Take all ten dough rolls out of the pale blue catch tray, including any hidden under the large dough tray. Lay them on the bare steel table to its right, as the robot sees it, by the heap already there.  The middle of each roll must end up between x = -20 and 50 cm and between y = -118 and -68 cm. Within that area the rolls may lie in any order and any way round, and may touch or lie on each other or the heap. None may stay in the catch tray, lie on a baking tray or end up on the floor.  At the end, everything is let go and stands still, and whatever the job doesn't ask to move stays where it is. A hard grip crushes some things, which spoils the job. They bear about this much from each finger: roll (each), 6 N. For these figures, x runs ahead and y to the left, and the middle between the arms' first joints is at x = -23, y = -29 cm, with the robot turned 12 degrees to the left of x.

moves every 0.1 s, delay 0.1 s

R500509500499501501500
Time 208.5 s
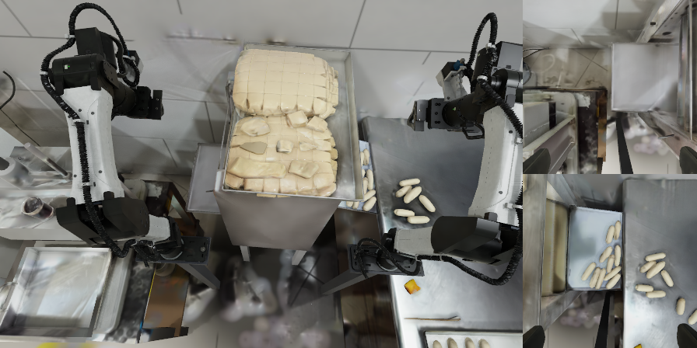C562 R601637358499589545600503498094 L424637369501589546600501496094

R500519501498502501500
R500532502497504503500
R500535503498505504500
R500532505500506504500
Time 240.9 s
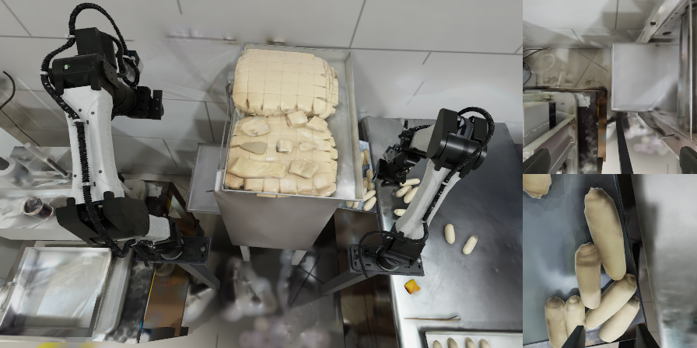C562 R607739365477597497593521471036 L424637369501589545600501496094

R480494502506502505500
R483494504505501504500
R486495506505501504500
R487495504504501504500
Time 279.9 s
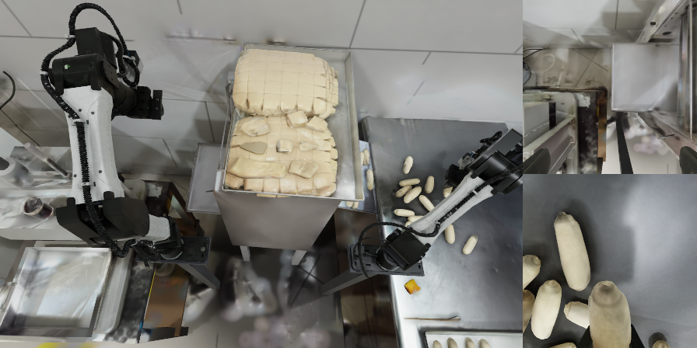C562 R672739360498600504586504449021 L424637369501589545600501496094

R507537491495494500500
R505536491496496500500
R505532494497498499500
R506529497
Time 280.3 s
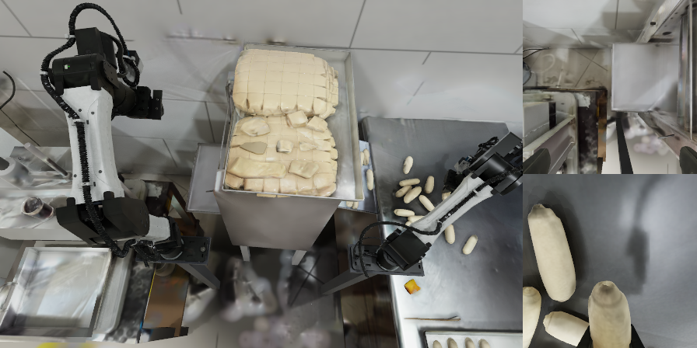C562 R673745358495600501589505454021 L424637369501589545600501496094

R506527499499499497500
R505524499
R505524498
R504525498
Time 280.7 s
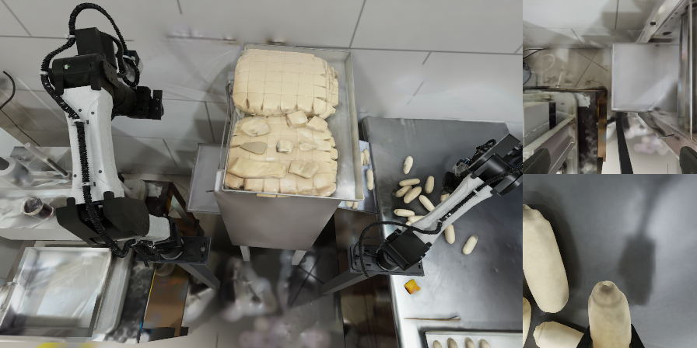C562 R674748358496600501589504454021 L424637369501589545600501496094

R503527497
R503524497
R504520498
R504518498
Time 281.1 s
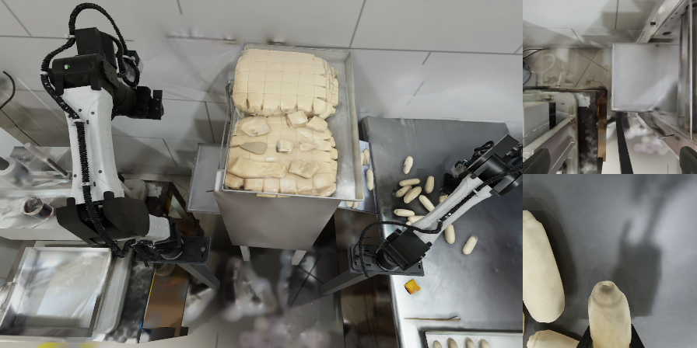C562 R673751358496600501589504455021 L424637369501589545600501496094

R504517498
R504518498499499498515
R503519497498499498515
R502517497498500499509
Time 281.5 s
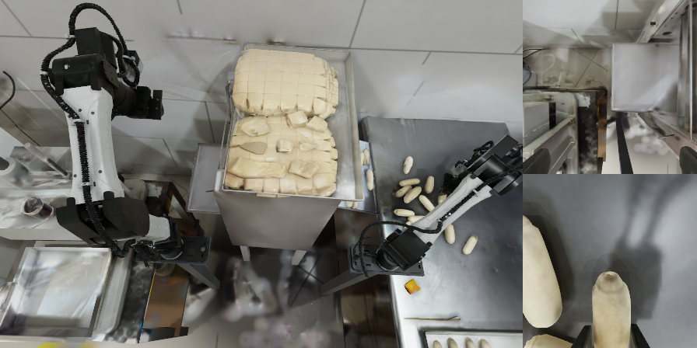C562 R674752358497600501589503455030 L424637369501589545600501496094

R501511498
R503505500
R503503500
R501504499
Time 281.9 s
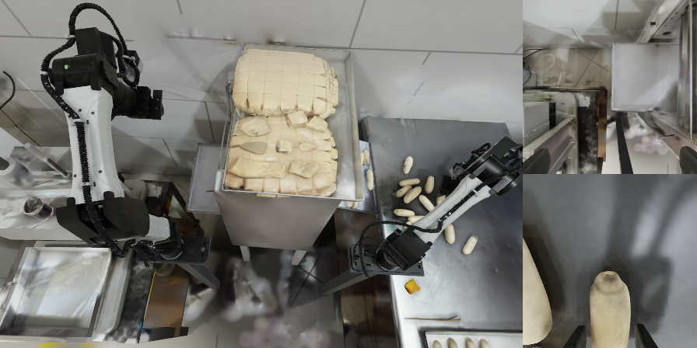C562 R674754357497600500589503455035 L424637369501589545600501496094

R500505499
R499504499
R499503499
hold
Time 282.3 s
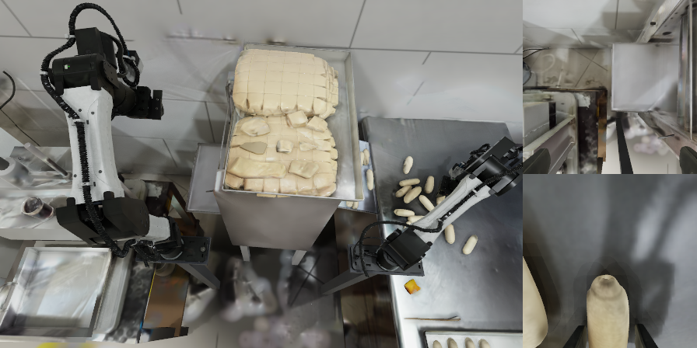C562 R674755357497600499589502455035 L424637369501589545600501496094

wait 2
R500491500
R500481500
R494462502501499501500
R489443505501498502500
R473434514501497504500
R459434522501496505500
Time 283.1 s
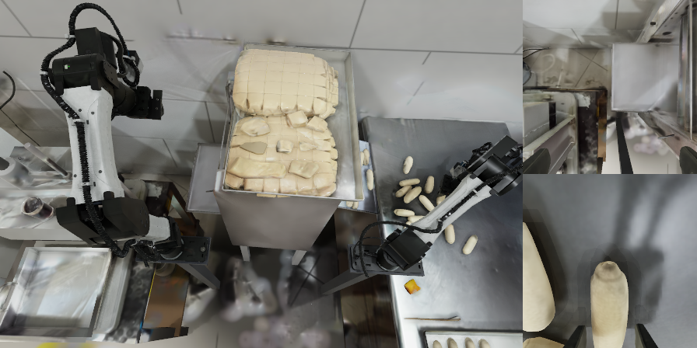C562 R674750357497600499589502455035 L424637369501589545600501496094

R446454524501495507500
R437473521500495510500
R438485517500497511500
R443486516500498510500
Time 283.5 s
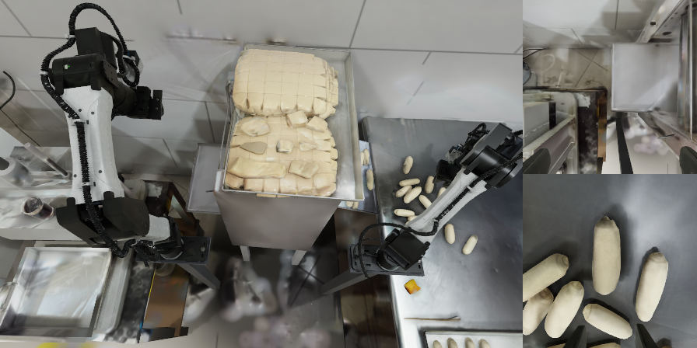C562 R663739366496600500592503461035 L424637369501589545600501496094

R447482519502498509500
R448478522503498509500
R448477523503498509500
R447478522503498509500
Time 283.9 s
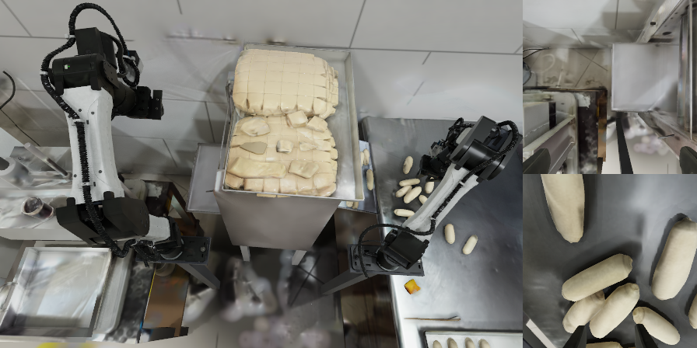C562 R650740372491600499593508465035 L424637369501589545600501496094

R446479520502498509500
R445479519502498510500
R445479519502498510500
R446479519502498510500
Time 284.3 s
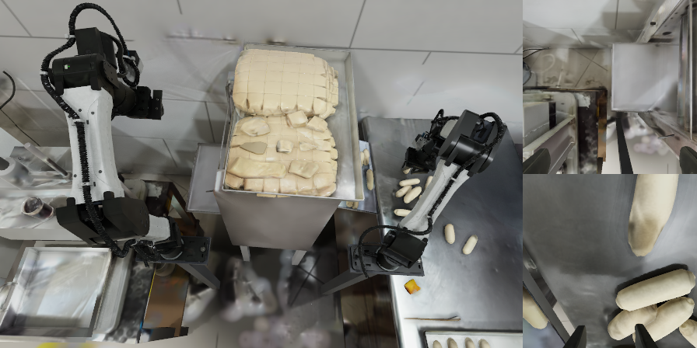C562 R637739380486599501594513470035 L424637369501589545600501496094

R446479520501499509500
R447478521501499509500
R448478522502499509500
R449481522502499509500
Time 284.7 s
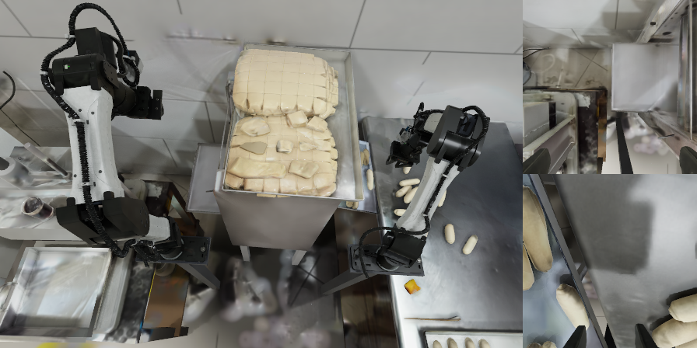C562 R623738387482598501595518474035 L424637369501589545600501496094

R450485519501499509500
R455487516500500508500
R460494511499500508500
R466500505497501508500
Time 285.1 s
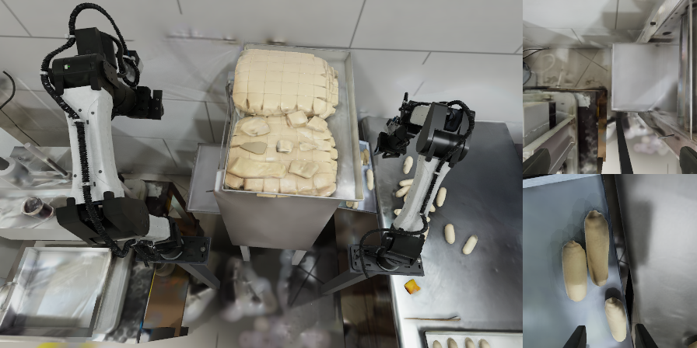C562 R612735395479598505595521478035 L424637369501589545600501496094

R470505500496501507500
R474505498496501507500
R477505497497500506500
R481505499498500506500
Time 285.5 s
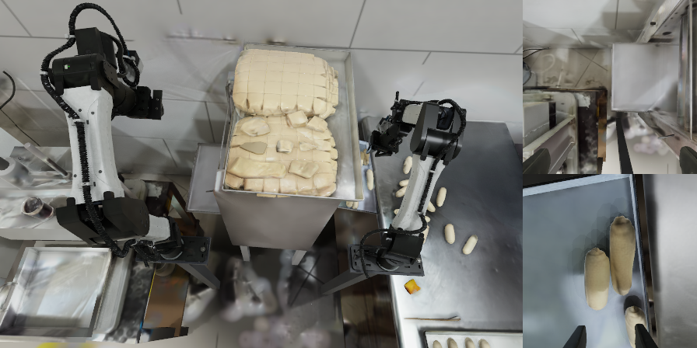C562 R607737397477597503595523477035 L424637369501589545600501496094

R484505499499500505500
R485505500499500505500
R486501501500500505500
R486500502500500505500
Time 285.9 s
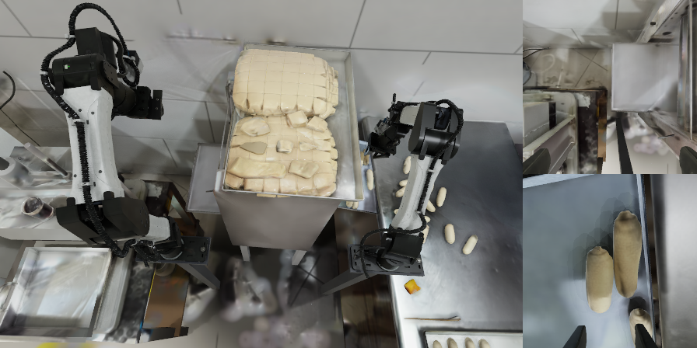C562 R606740396476597502594523476035 L424637369501589545600501496094

R486498503501500505500
R487498503501500504500
R487498503501500504500
R487498502500500504500
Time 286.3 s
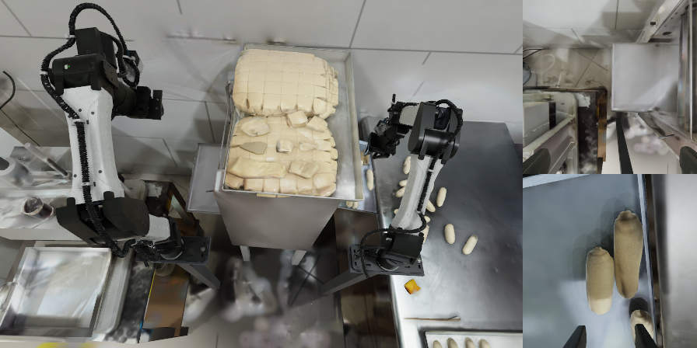C562 R605740396476597502594524476035 L424637369501589545600501496094

R488501501500499504500
R491504501
R495506500
R498505501
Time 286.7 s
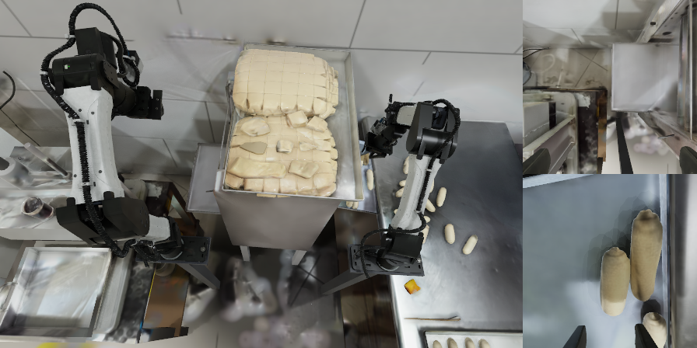C562 R602740397473596502594526477035 L424637369501589545600501496094

R499502501
hold
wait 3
R497505502500502500500
R496510502500503500500
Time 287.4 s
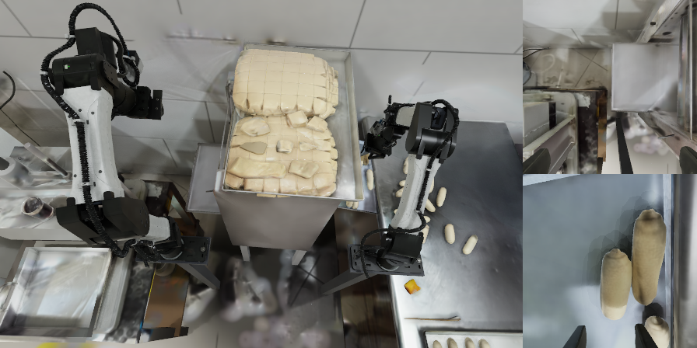C562 R602741397473596502593527477035 L424637369501589545600501496094

R494514501499504500500
R494516499498504500500
R495516499499503500500
R496516499
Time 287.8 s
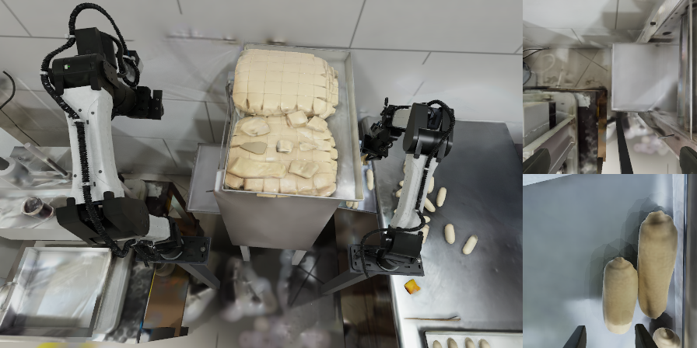C562 R600745397473596501593527473035 L424637369501589545600501496094

R497514500
R497514499
R497513498
R497512498
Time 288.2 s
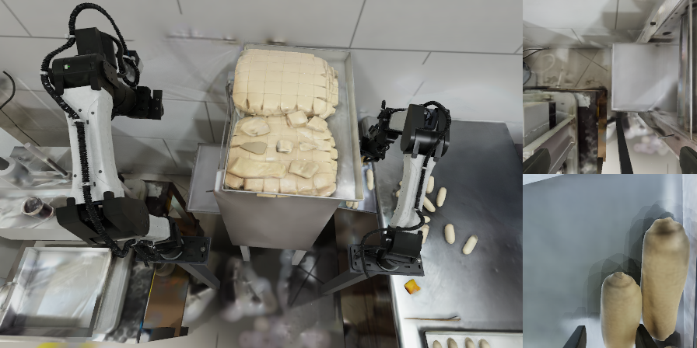C562 R599749397473596502592527472035 L424637369501589545600501496094

R496510498
R497509498
R498505496499500500500
R499503494498499500500
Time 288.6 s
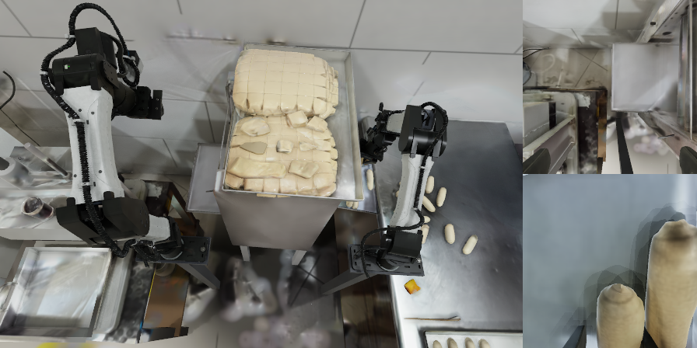C562 R598752397473596502592527472035 L424637369501589545600501496094

R499502494
R499502494
R499502495
R499502495
R499502494498500500485
R499501495498500500485
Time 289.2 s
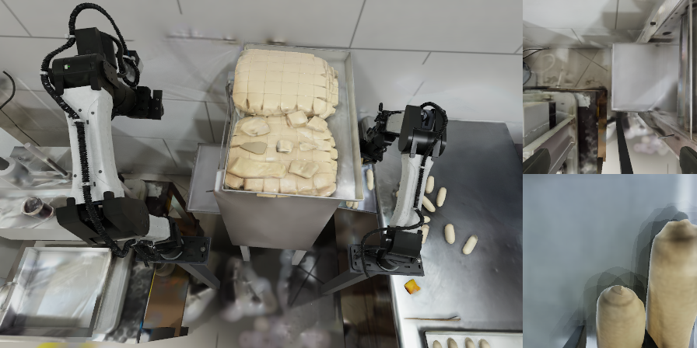C562 R598752397473596502592527472032 L424637369501589545600501496094

R500501495498500500491
R500501495
R500501495
R500501495
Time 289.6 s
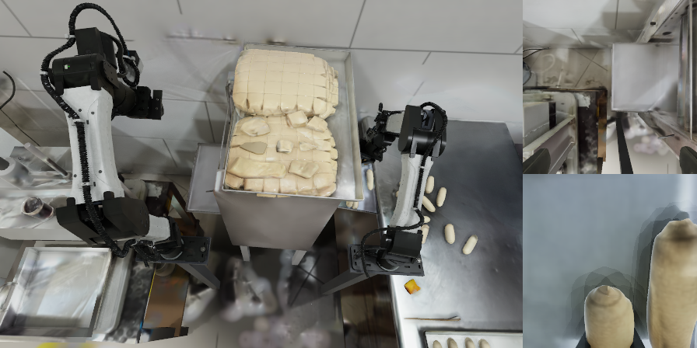C562 R598752397473596502592527472021 L424637369501589545600501496094

R500501495
R500501495
R501497496
R502493496
R504484496
R507474496
R509466496
R512458499
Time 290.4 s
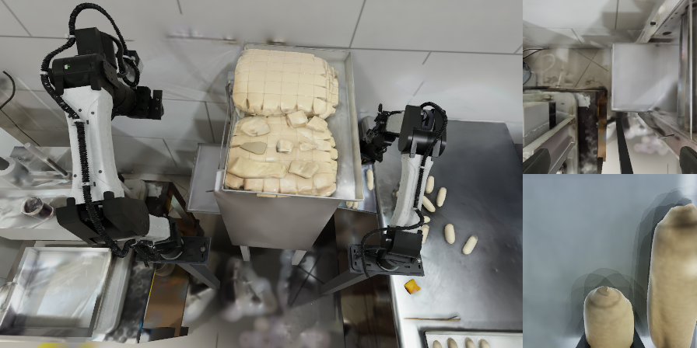C562 R597752395472596498592526472021 L424637369501589545600501496094

R511460507503499500500
R511465512506500499500
R510473512506500499500
R509477513506500499500
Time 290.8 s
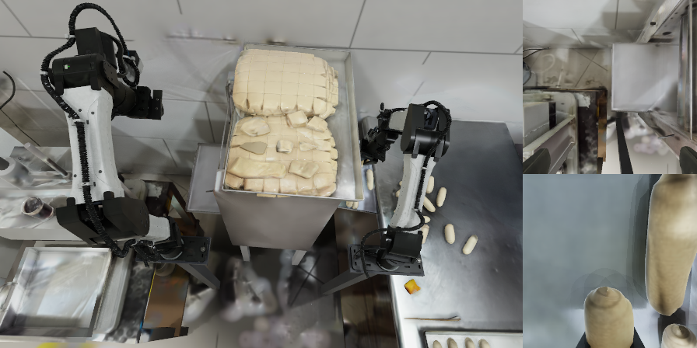C562 R598748393471596495592526471021 L424637369501589545600501496094

R509477513506500499500
R509477513506500499500
R508479513506500499500
R506485511505500499500
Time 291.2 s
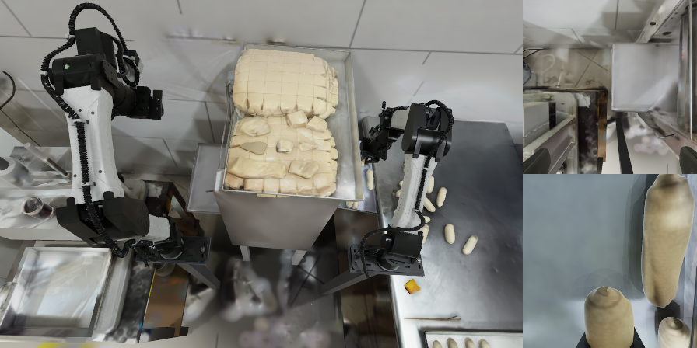C562 R599745393472596496592526472021 L424637369501589545600501496094

R503493506
R500500502
R500502501
hold
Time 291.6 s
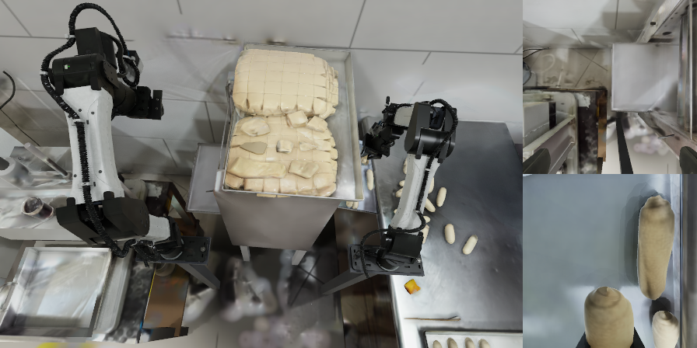C562 R600741395472596500592527473021 L424637369501589545600501496094

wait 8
R500502500
R500502500
R500502500
R499503498
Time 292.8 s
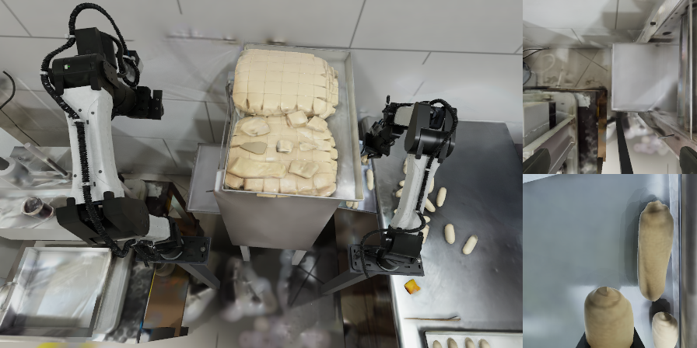C562 R600741396472596500592527473021 L424637369501589545600501496094

R499503498
R499503498
R508502493
R516501488
R528500480499501499500
R537498474499502498500
R540494474500502497500
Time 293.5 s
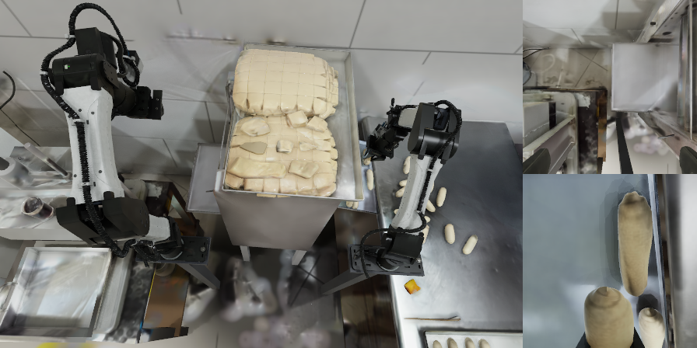C562 R605743392471596498592527471021 L424637369501589545600501496094

R542488480502501495500
R542484484504499493500
R543484484504499493500
R532487488504498494500
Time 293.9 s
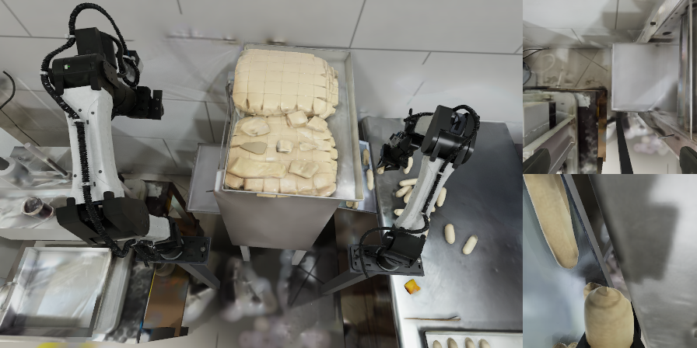C562 R616743383472596497591525466021 L424637369501589545600501496094

R533489487503499493500
R535490485503499493500
R541490482503500492500
R535489487503500493500
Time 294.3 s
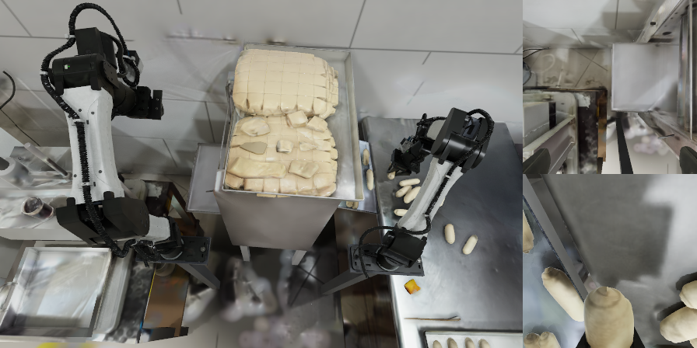C562 R625742377475597497591522465021 L424637369501589545600501496094

R537490486503500492500
R536491485503500492500
R541491482503500492500
R534491486502500492500
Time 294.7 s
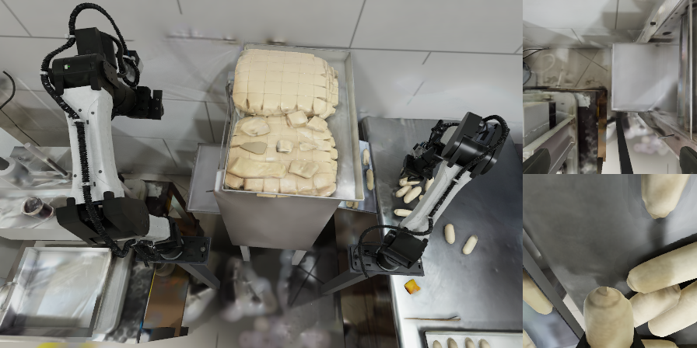C562 R636742371478598497591519463021 L424637369501589545600501496094

R537491485502500492500
R537491485502500492500
R542490482502500491500
R535490486502500492500
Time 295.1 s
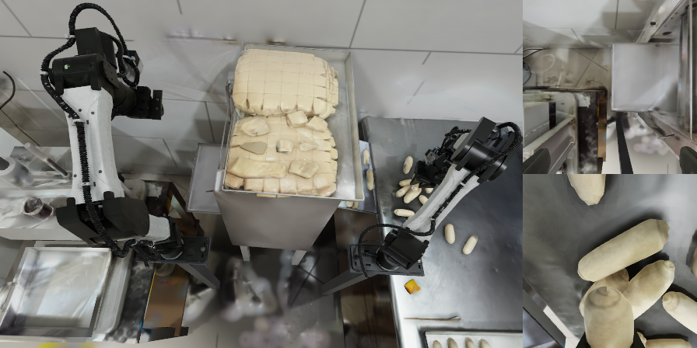C562 R645742365481598498590517461021 L424637369501589545600501496094

R538490485502500491500
R540490486502500491500
R545490484502500491500
R539490488502500491500
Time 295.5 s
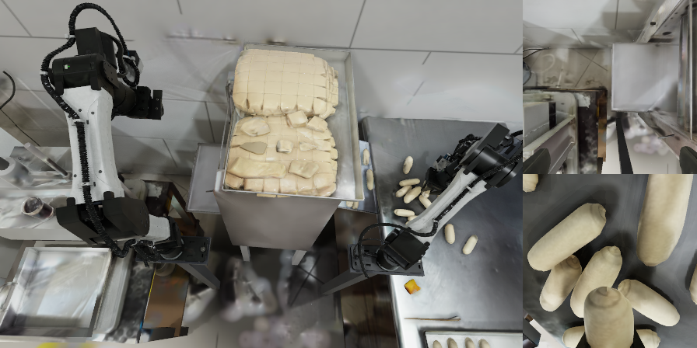C562 R654742358484599498590514458021 L424637369501589545600501496094

R541491487501500491500
R540494485501499492500
R545494483501500492500
R546500478500500493500
